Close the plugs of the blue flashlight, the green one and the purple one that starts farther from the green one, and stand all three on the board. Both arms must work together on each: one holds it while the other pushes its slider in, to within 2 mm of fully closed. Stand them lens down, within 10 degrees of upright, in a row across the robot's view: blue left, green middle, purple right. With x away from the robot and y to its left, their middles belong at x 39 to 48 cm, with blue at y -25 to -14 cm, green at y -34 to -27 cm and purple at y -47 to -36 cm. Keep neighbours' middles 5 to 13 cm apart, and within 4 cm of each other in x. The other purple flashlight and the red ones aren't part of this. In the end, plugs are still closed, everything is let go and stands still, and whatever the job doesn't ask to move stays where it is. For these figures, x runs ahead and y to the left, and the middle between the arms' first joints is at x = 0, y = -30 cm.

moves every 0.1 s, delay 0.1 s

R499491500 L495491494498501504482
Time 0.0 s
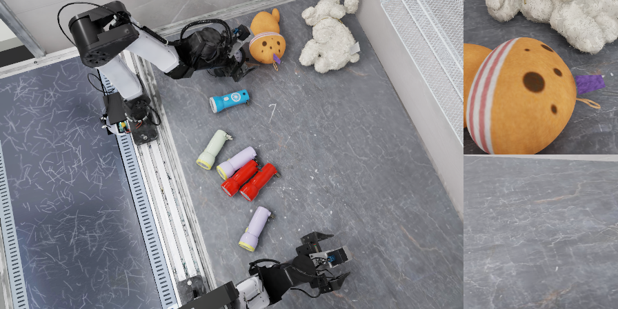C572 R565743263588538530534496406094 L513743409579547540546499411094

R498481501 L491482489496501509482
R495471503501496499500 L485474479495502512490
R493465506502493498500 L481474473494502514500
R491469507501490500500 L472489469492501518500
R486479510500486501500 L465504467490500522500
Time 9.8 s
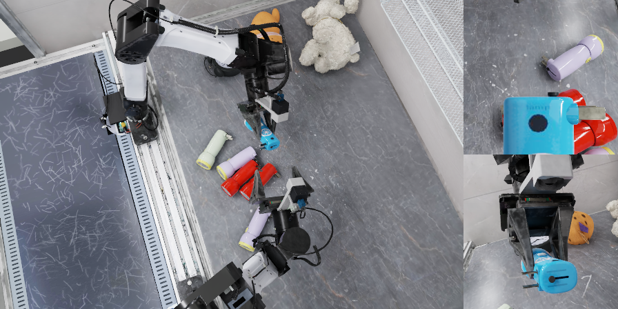C572 R522715310484499599596521515094 L520725333518555418412472462037

R498506502499500503500 L497492487490514497490
R498506502499500503500 L496492487489515497490
R498506502 L495492489490512498490
R498506502 L493494492491508499490
R498506502 L490493493492505501490
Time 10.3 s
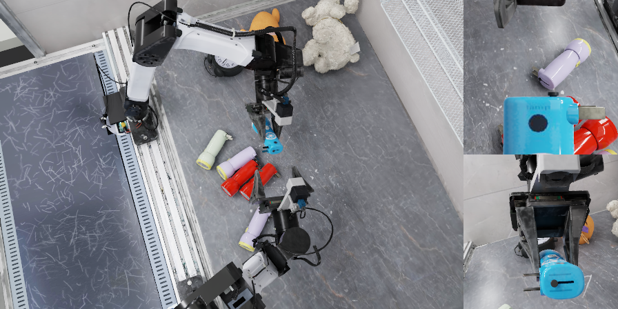C572 R522715310484499599596522515094 L522725330508551414406475476037

R498506502 L493493494493504501490
R499505501 L495494495493503501490
R499503500 L496494495493502501490
R500502500 L496496495493502501490
R500502500 L496496495493502502490
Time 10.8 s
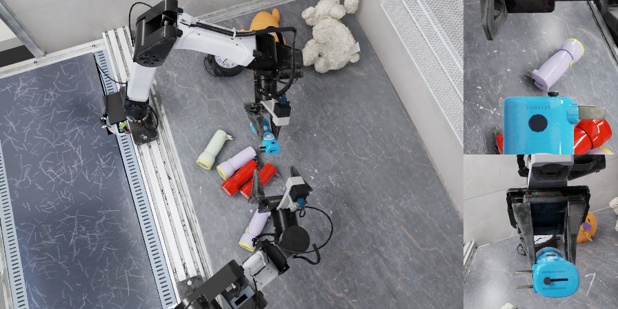C572 R521716310484499599596524516094 L521724330507550414405476479037

R500502500 L496496495493502502490
R500502500 L496496495493501502490
R500502500 L497495496493501501490
R500502500 L497495495493501501490
R500502500 L497495495494501501490
R500502499 L497495496494501501490
R500502499 L496495496494501501490
R500502499 L497495496494501501490
R500502499 L497495496494501501490
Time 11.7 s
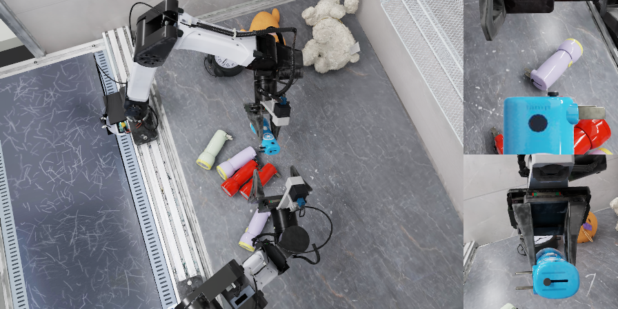C572 R521716310483499599596524516094 L521724330506550414405476479037

R500502499 L497495496494501501490
L497495496494501501490
L497495496494501501490
L497495496494501501490
L497496496494501501490
L497498497495501501490
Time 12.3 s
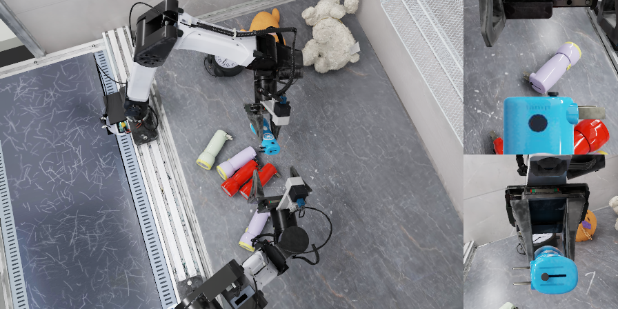C572 R521717310484499599596524516094 L521723329506548412405475480037

L497500498497501501490
L497502499
L497503499
L497503500
R503500508500501499500 L498502500
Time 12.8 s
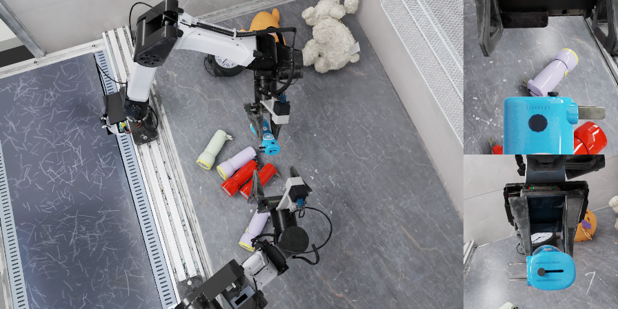C572 R521717310484499599596524516094 L521722329506546411405476481037

R505501515501502498500 L499501500500500500490
R504501528
R503498537501500497500
R502494537501499497500
R503494533
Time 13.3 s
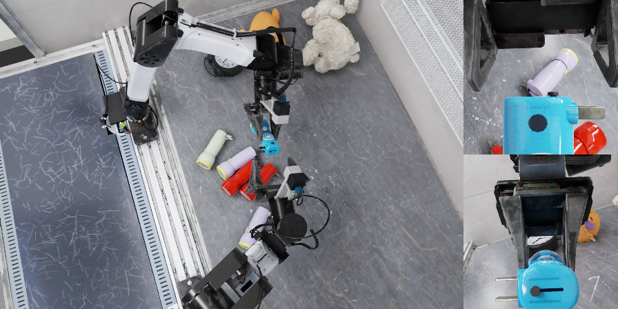C572 R520718318483499599595525517094 L521722329506545411405475481037

R505498523
R506501517499500499500
R506502510499500499460
R505501507499500499460
R503500504499500499460
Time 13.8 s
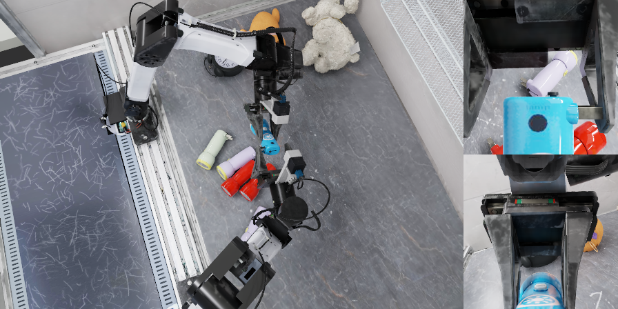C572 R520718326482499598595524518064 L521722329506546411405476481037

R504499504500501499460
R504499504500501499460
R504499503500501499462
R504499503500501499462
R504499503500501499462
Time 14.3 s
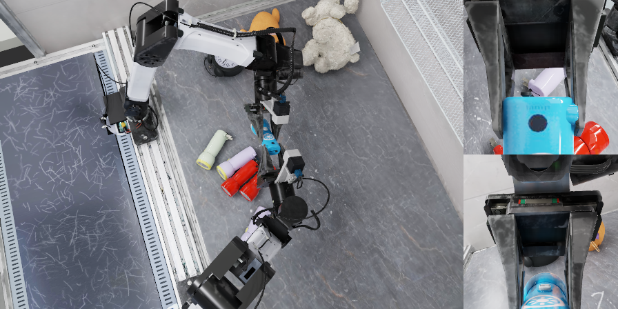C572 R520718326481499598595524518038 L521722329506545411405476481037

R504499503 L499499500500500501527
R504499503 L499499500500500501527
R504499503 L499499500500500501524
R503497503
R501495502
R500496501
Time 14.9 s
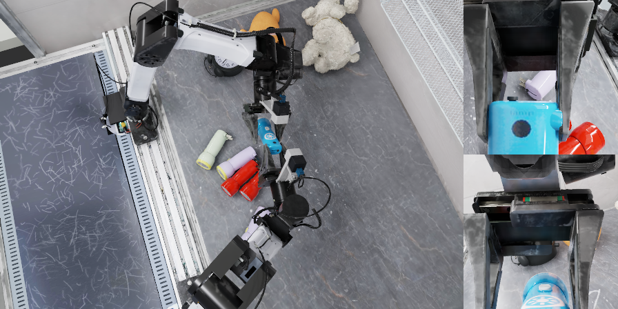C572 R521718327483500598596524517038 L520722329505545411405475482062

R499498500
R499498500 L501496509500500499515
R499498500 L500492517500500499514
R499498500498500499490 L500486529500495497508
R500498501496501498490 L500484539500491496500
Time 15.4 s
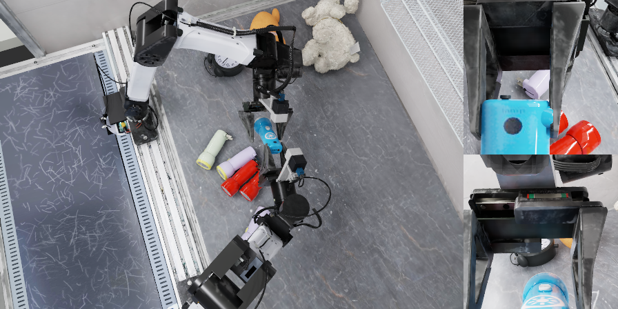C572 R521718327483500599596524517038 L520721330505545411405475482075

R500497501495501498490 L498485537500490496500
R502493504492503497490 L492483537499488494500
R504491507488504495490 L488485537499486492500
R504491508489504495490 L489489532499487493500
R508498512484505496490 L492490533500484491500
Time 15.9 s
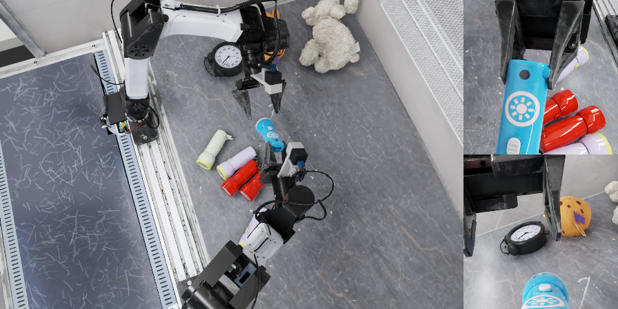C572 R523719329486511598596524510038 L518716346522544413408478466076

R512507515480506497490 L493493534499482490500
R515510518477508498490 L491495535499480490500
R516511518475508497490 L494493536499479489500
R516519518473509498490 L498492532500482488500
R517526517471509500490 L499493529500484489500
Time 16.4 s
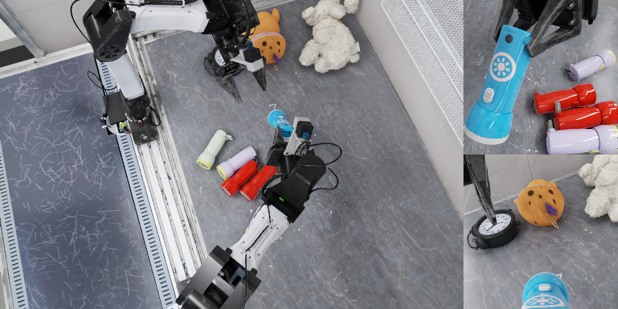C572 R530717338497532595598519497038 L511715359546540421418484445076

R516529515470509500490 L500494526501486490500
R516527513470509500490 L500495524501487492500
R516523513471509499490 L500495521501489492500
R515521512472509499490 L500495519501490493500
R515530510472509500490 L500495517501491494500
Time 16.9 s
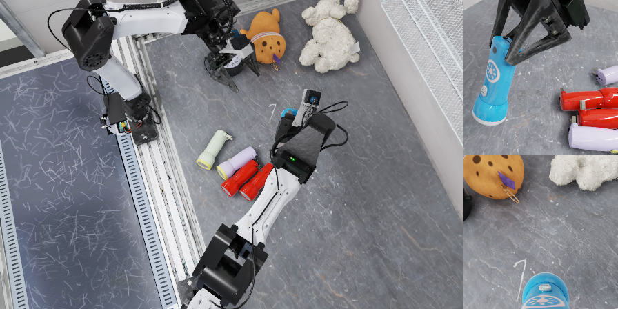C572 R538722350509560579597512481038 L509714367561536430428490432076

R513537508472509500490 L501495515501492494500
R508535500477507501490 L502495511501494495500
R503535495480506501490 L502496510501495495500
R501529492484505501490 L502497510502495496500
R502522497488504500490 L501497510502495496500
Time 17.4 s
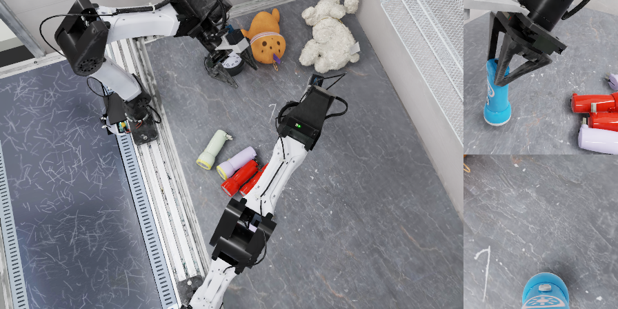C572 R543733355516579559595503470038 L508713370568533434433491427076

R502518500491503501490 L501497509502496496500
R500516499494502501490 L501497510502495496500
R499514498496502502490 L501498510502495496500
R497512497498501502490 L501498509502495496500
R497514498498501502490 L502497509502495495500
